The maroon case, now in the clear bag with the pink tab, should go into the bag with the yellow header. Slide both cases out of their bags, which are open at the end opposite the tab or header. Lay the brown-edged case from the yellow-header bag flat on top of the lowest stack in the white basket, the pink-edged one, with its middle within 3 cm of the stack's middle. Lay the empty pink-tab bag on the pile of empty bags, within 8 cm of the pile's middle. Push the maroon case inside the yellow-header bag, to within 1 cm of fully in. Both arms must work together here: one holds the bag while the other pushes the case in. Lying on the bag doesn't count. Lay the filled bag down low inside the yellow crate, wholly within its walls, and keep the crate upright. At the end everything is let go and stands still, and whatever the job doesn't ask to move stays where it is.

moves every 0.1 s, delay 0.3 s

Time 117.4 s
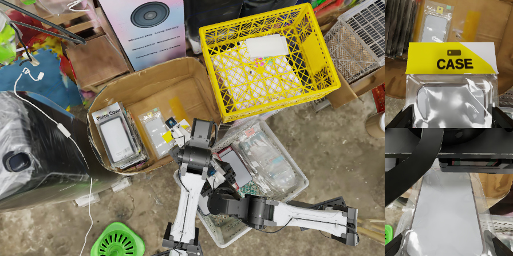C578 R513733264451559564580503559083 L494734285476593528577501563084

R502496500 L498499501501497501500
R502497500 L498499501501497501500
R501497500 L497485496506498501500
R502497500 L497471491510499501500
R502497501 L496464489513499501500
R508484497503496501490 L483465487511501503500
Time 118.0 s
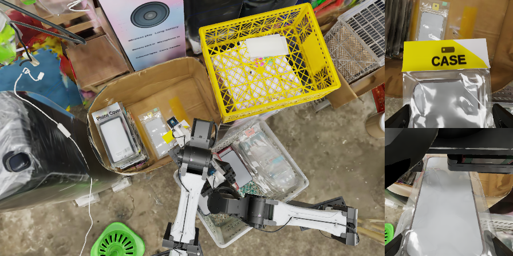C578 R513734264451560563580503560083 L495734285479594528579500561093

R515471494505491504490 L468476486507502506500
R520458490507487506490 L458487487502504508500
R520447491508486510490 L452491488500505509500
R516444491508485511490 L452489489501506510500
R515450492508484510490 L455487488501508509500
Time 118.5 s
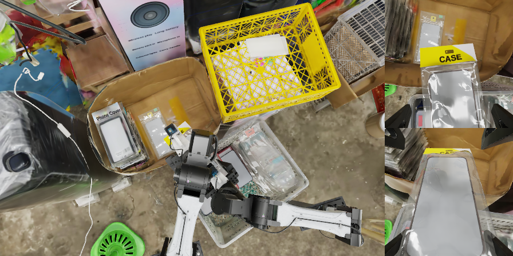C578 R516732263449560561577501563083 L494722279481590540581492558093

R508468496506488506490 L469491491501507507500
R511465504507490507490 L469494490500507507500
R515465508507490507490 L468495490499508507500
R522458512508489508490 L461494487498508508500
R517459509507491509490 L467495490499505507500
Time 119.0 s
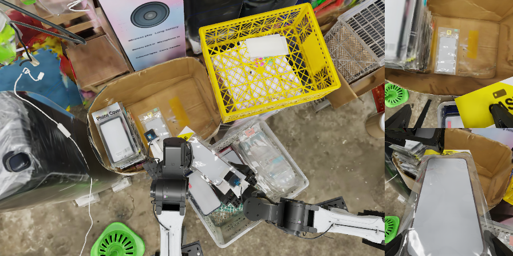C578 R524716259434552554565502576083 L478716275476586544585497553093

R516462513507492508490 L481498494499504505500
R516474517506492505490 L492501497499503503500
R520480525506493502490 L495502500
R515484519505494502490 L495503500
R516482516505493502490 L495503500
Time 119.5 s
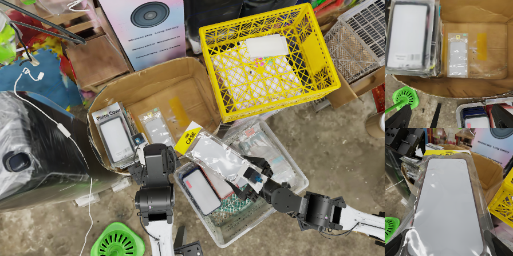C578 R533704264426545551557501582083 L469713272473585545588502547093

R518483517505492501490 L494503500
R523482524505492500490 L496501500
R518483518504494501490 L496499500
R517479515505492502490 L496498500
R517477516506491502490 L497499499
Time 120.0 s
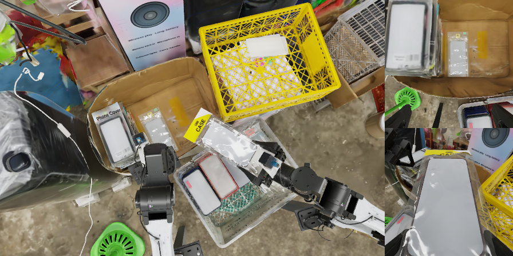C578 R542700275424542550554498584083 L469714272474585545589504546093

R523474523506492502490
R517476517506493502490
R513481517505492502490
R512489522504491501490
R515492532504492500490
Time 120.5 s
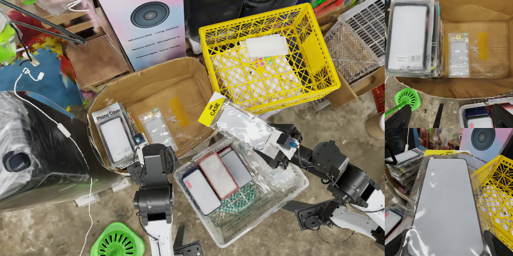C578 R553695286423541550552494585083 L468714272473585545589504546093

R509494525504493500490
R504497524504492500490
R505498527504492501490
R508498536504492501490
R506498530503494501490
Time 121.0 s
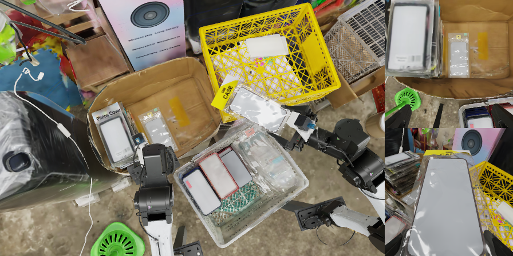C578 R561691297421538548549491587083 L468714272473585545589504546093

R502499528504493501490
R502500529504493501490
R505501536505493502490
R505502531504495501490
R504503531504495501490
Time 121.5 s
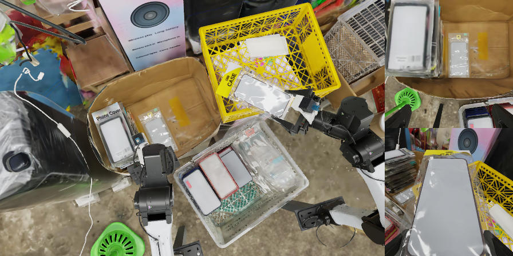C578 R565693310420538546545489588083 L468714272473585545589504546093

R503499533505494502490
R506498540506494502490
R505501532504495502490
R504505531503495501490
R504504532503494501490
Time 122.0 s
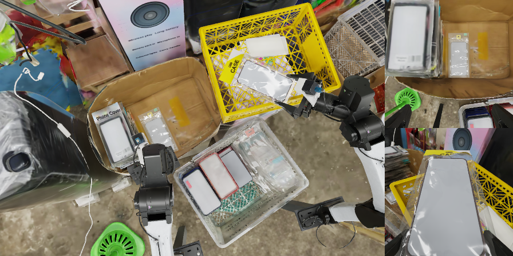C578 R569695323418537545543487589083 L468714272473585545589504546093

R506502537504494501490
R507506531502495501490
R506511525500495500490
R503510520500495500490
R503506519501495501490
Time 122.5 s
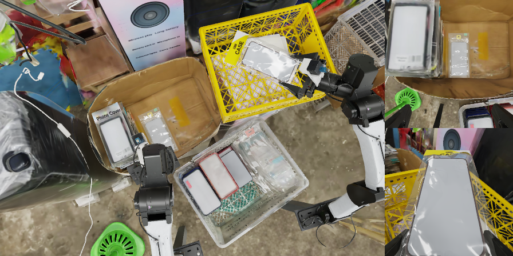C578 R572695337417534544541483590083 L468714272473585545589504546093

R503508517500496501490
R503509515499497501490
R502509513498497500490
R502508511498497500490
R502509510498497500490
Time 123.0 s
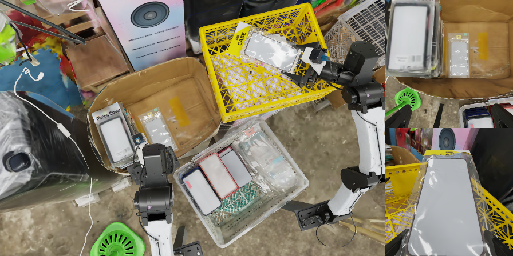C578 R575697347416533543539481590083 L468714272473585545589504546093

R502511509497497500490
R502512510497497500490
R502512508498498501490
R501514505496498500490
R501512502497498500490
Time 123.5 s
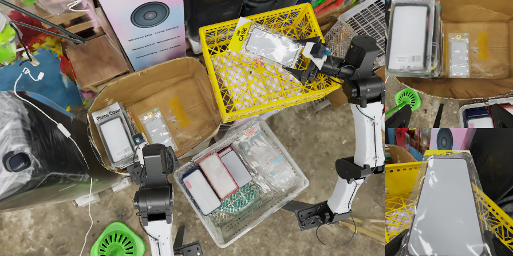C578 R575697351416532543538480590083 L468714272473585545589504546093

R501498500
hold
hold
hold
hold
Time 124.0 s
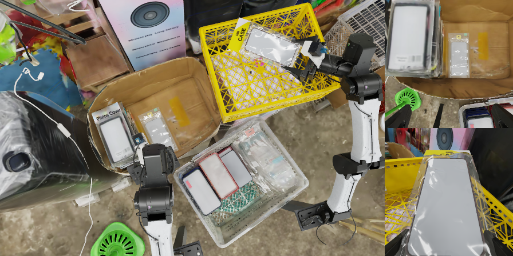C578 R576700352416534541537482591083 L468714272473585545589504546093

hold
hold
R499501502
R499501502
R499501502
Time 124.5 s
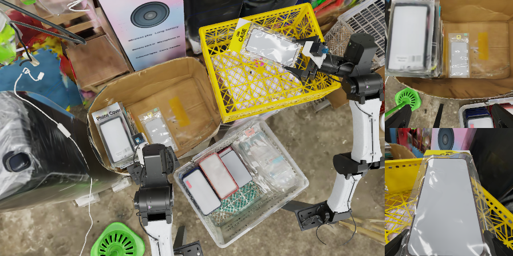C578 R576700352415533540536482591083 L468714272473585545589504546093

R500502502
R500503502
R500502501
hold
hold
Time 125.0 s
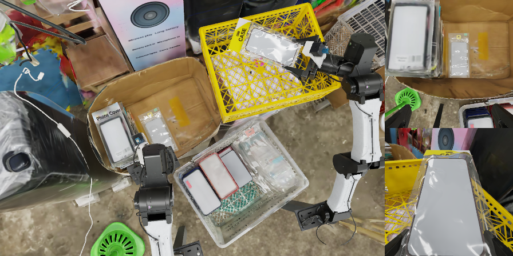C578 R576699352415533540536482591083 L468714272473585545589504546093

hold
R496510505499500499490
R493521509499499498490
R490531509498498496490
R487537508498496494490
R487540501497495491490
R485541494497494489490
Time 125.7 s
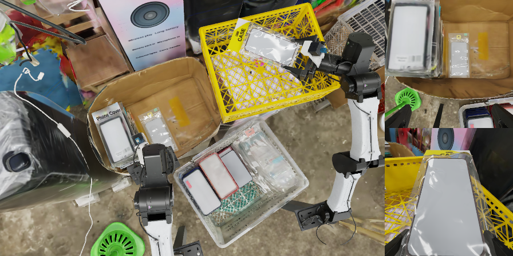C578 R576702353415534540536482592083 L468714272473585545589504546093

R488541488496496486490
R492539487496499485490
R495541489491502486490
R498536489489505488490
R500514489494505492490
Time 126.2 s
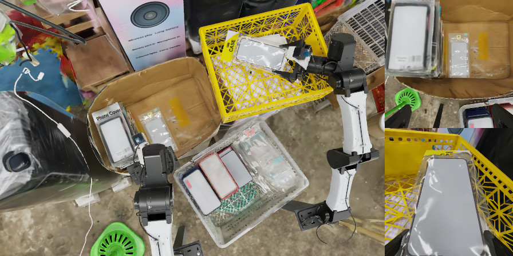C578 R571716355416543534528481594083 L468714272473585545589504546093

R500514489490506495490
R499507489490508498490
R498500488490508500490
R497499488491507501490
R496498490494506501490
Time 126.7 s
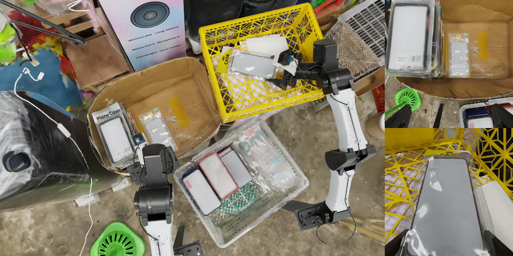C578 R570732353423556529529491595083 L468714272473585545589504546093

R496499491495505501490
R496501491495505501490
R496503492496504501490
R497505491495504501490
R497504491495504500490
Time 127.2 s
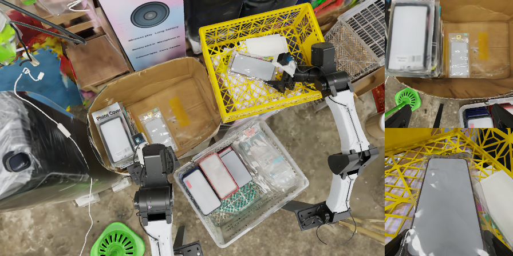C578 R570735351423557529535500594083 L468714272473585545589504546093

R498503492495503499490
R498503492495503498490
R499503491495503498490
R499502492496503498490
R499503492496502498490
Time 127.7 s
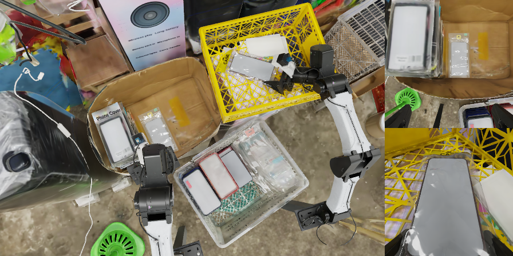C578 R569736351422555530537502593083 L468714272473585545589504546093

R500503492496502498490
R500503493496501498490
R501503493497501498490
R501504495497500499490
R501504495497500499490
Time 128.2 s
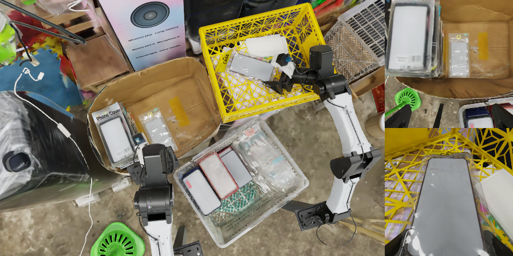C578 R569735351423556531539503592083 L468714272473585545589504546093

R501504497
R501504498
R501503498
R501503498
R500503498
R501503499
R500503499
R500502499
R500502499
R500502499
R500502499
R500502499
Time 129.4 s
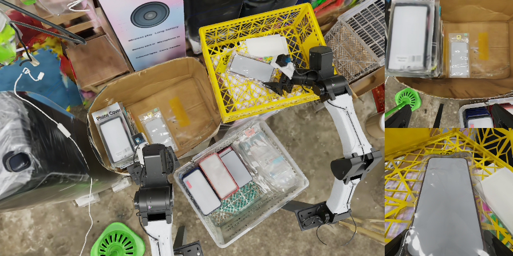C578 R569735350423557531540504592083 L468714272473585545589504546093

R500502499
hold
hold
hold
hold
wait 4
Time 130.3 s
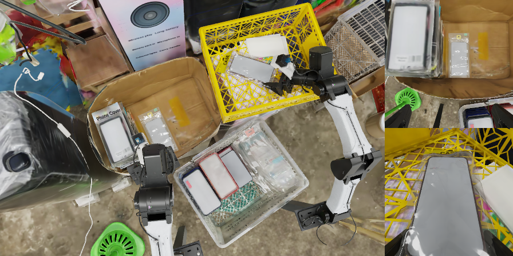C578 R569736349424557530540504592083 L468714272473585545589504546093

hold
hold
R500501500500500500514
R500501500500500500513
R499498503502500501509
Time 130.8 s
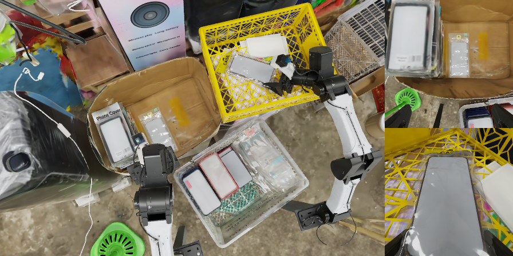C578 R569736349424557530540504592083 L468714272473585545589504546093

R498491509506500502500
R498492508506500502500
R498492508506500502500
R500483510509497500500
R501473510512495498500
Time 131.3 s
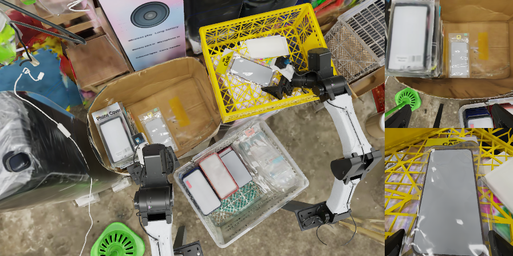C578 R569738347425560527539509591094 L468714272473585545589504546093

R504465511519492497500
R507466508522489496500
R508463506520490501500
R508456508517490508500
R513451510512496513500
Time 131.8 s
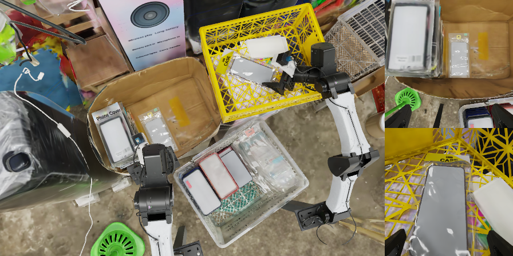C578 R569730350423557531535496594094 L468714272473585545589504546093

R516447512509501517500
R517446503505504515500
R517434495505505515500
R512435490508503512500
R508442488509501509500
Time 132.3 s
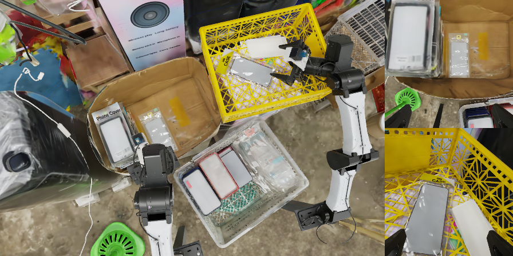C578 R572717355418544536532484593094 L468714272473585545589504546093

R505455489509500506500
R504470493507500504500
R504477496505500503500
R504478496505500503500
R504477496506500502500
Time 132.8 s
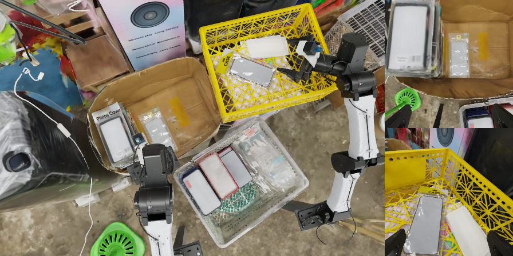C578 R575706354416536540537485592094 L468714272473585545589504546093

R503485497504500502500
R502490498
R501495498
hold
R500505502
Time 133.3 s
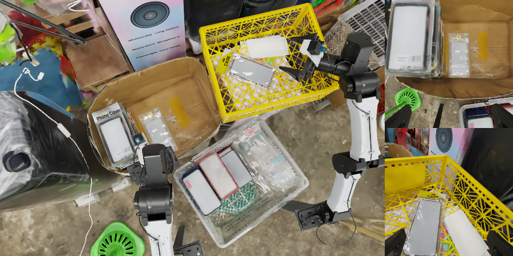C578 R575701354415533541537483591094 L468714272473585545589504546093

R500507503
R500506503
R500506503
R500506502
R500506502
R500506502
R500506502
R500506502
R500505502
R500504502
R500503502
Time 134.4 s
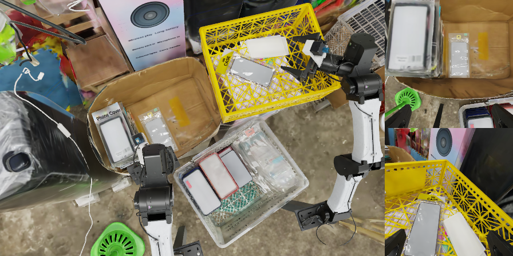C578 R575699353415531542537481591094 L468714272473585545589504546093

R500503502
R500503501
R500502501
hold
hold
hold
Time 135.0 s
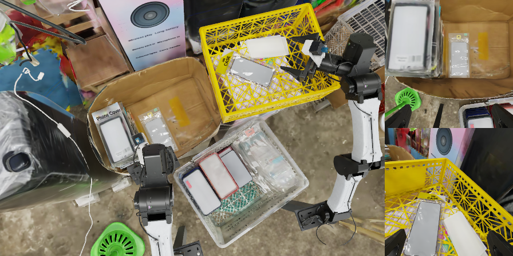C578 R575700353415532541537482591094 L468714272473585545589504546093

done
